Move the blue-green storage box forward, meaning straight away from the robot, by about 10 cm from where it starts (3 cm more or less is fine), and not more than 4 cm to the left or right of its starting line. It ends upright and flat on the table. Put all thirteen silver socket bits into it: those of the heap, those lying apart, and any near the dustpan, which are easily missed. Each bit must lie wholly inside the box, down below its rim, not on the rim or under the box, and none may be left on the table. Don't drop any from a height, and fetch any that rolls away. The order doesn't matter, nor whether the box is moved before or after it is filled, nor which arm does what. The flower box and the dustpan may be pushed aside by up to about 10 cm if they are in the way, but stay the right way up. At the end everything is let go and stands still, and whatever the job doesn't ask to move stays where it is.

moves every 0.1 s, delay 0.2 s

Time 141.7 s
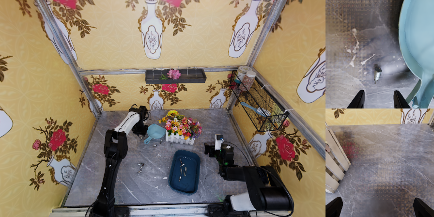C546 R583705372496543590600503503093 L461715394497600500598503481038

L499508501
L499507500
L500505499
L501502499
hold
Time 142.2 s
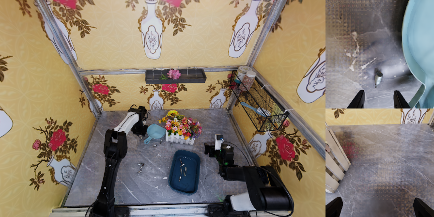C546 R583705372496543590600503503093 L460717394499600499598501482038

hold
hold
L500502499505506498500
L499505498509512497500
L499504499512516496500
L502490512518516494500
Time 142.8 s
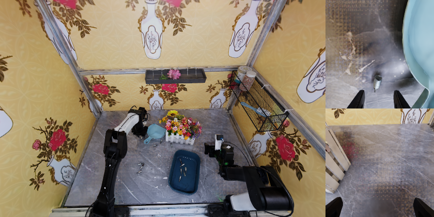C546 R583705372496543590600503503093 L460721392500600497598500479038

L503490516518514494500
L503490516515510496500
L503493516512507497500
L503496516511505497500
L503500514509504497500
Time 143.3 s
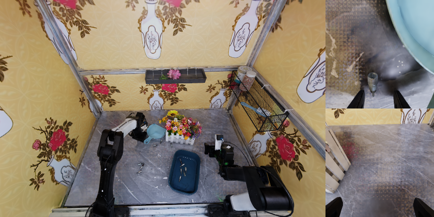C546 R583705372496543590600503503093 L459724389504600506593499463038

L502502512508503497500
L502502512507502498500
L502502510506502498500
L502502509505501498500
L501502508504501498500
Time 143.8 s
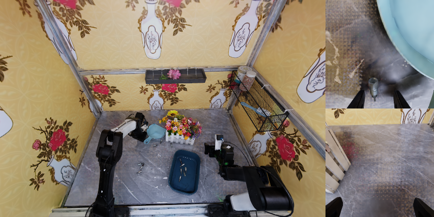C546 R583705372496543590600503503093 L460724391505599512591500459038

L501502507503500498500
L501502506503500499500
L500502504
L500502502
L500502502
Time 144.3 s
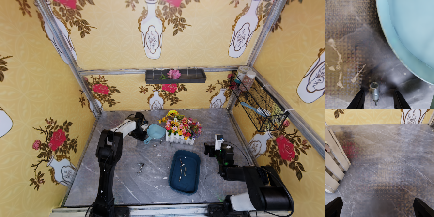C546 R583705372496543590600503503093 L460723393506599514591500458038

L500502502
L500502502501500500462
L500502502501500499462
L500502499500500500484
L500502498499500500492
L500502498499500500492
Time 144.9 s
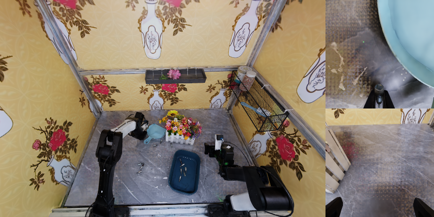C546 R583705372496543590600503503093 L460723394507599516591500458009

L500502498499500500492
L500502498
L500502498
L500502498
L500502498
L500502498
L499502498
L499502498
L500502498
L500485495
L500467491
L504458482
L508448475
L514445470
L518449465503499499492
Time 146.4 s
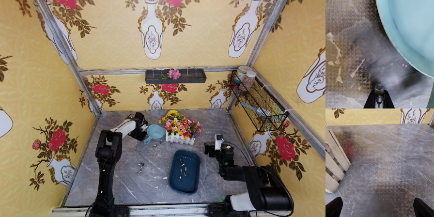C546 R583705372496543590600503503093 L459720390506599512591499458009

L523460461
L523469460
L522474461
L521474463503497500492
L522474465504497500492
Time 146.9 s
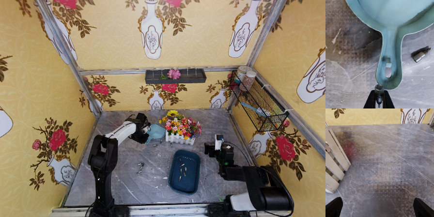C546 R583705372496543590600503503093 L467711375508599511590498457009

L523474467505497500492
L524476469505496499492
L525478470505496499492
L526478471505496499492
L527478471505496499492
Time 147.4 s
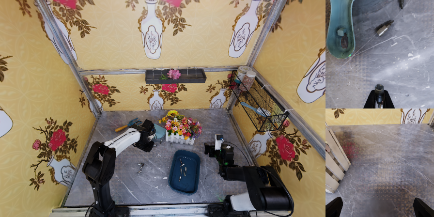C546 R583705372496543590600503503093 L476708361507599510590498456009

L527478471505496499492
L526479471505495499492
L526479472505495500492
L527480472504495500492
L527480472504495500492
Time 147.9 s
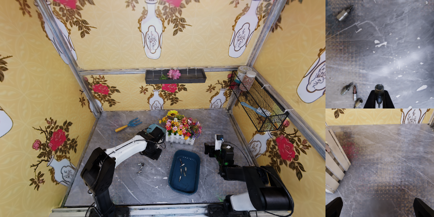C546 R583705372496543590600503503093 L488706349508599511589498455009

L527478473504494499492
L529477475504494499492
L531475477504494499492
L533476479504495499492
L533481479504495500492
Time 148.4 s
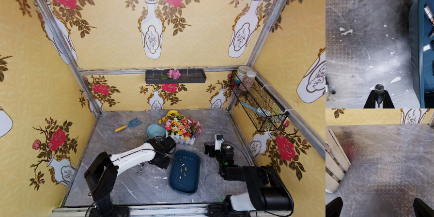C546 R583705372496543590600503503093 L501704336507599511589499455009

L532488479503495501492
L531491479502495501492
L532494481503495501492
L533496482503495501492
L533502483503495501492
